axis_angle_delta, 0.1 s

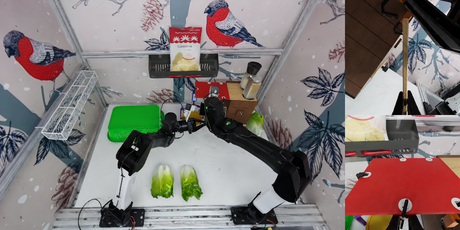R 450 -125 321, 96 -13 -24, -14 -99 -1, 12. L 383 -100 222, 6 -99 8, -79 0 61, 5. Camera -130 67 884, 66 0 -75, -2 -100 -1

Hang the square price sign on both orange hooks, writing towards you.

right position: 0.0 0.0 -0.8; rotation: -0.05 0.40 0.92 0.6; gripper: 0.0
left position: 0.0 0.0 0.0; gripper: 0.0
